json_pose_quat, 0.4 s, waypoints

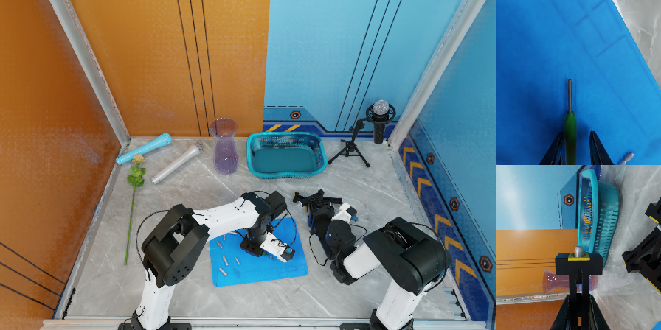R 369 -156 109, 97 22 -10, -9 -5 -99, 16. L 239 15 26, -5 -9 -99, -87 50 0, 26. Camera -132 55 900, 64 0 -77, 0 -100 1
{"right": {"position": [0.369, -0.156, 0.109], "rotation": [0.518, -0.584, 0.457, -0.426], "gripper": 0.016}, "left": {"position": [0.239, 0.015, 0.026], "rotation": [0.046, 0.500, -0.864, 0.025], "gripper": 0.026}}

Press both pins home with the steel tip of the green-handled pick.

{"right": {"position": [0.369, -0.155, 0.110], "rotation": [0.519, -0.584, 0.456, -0.426], "gripper": 0.000}, "left": {"position": [0.244, 0.006, 0.030], "rotation": [0.056, 0.491, -0.868, 0.048], "gripper": 0.027}}
